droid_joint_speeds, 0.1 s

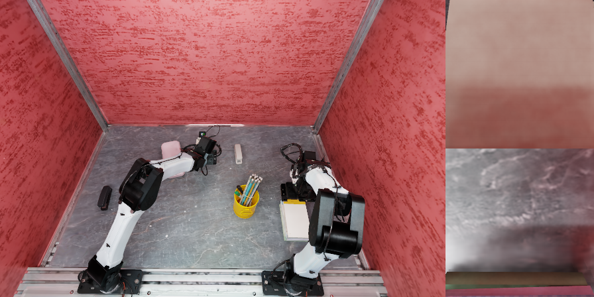R joints -11 94 60 -52 -2 -10, 289 -360 59, 6 0 -100, -2 -100 0, 88. L joints -33 140 105 -16 -23 -25, 536 28 23, 69 1 -72, 0 -100 -1, 86. Camera -114 -62 882, 63 0 -78, 1 -100 1

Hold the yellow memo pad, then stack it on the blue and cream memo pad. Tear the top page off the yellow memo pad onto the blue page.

[0.00, 0.01, 0.01, -0.02, 0.00, 0.01, 0.46, 0.00, 0.01, 0.01, -0.01, -0.01, -0.01, 0.11]
